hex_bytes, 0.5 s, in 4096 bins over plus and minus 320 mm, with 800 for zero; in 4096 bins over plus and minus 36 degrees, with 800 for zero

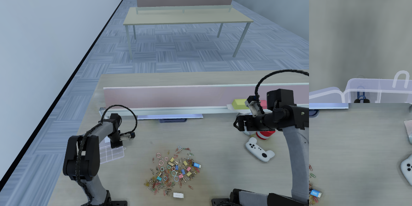R 409 531 349, -1 88 48, 100 0 2, 93. L -243 814 394, -2 100 5, 30 5 -95, 5. Camera 839, -1 73 68, 100 2 0

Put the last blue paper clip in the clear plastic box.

8008008008008008000008037FF804800800800FFF
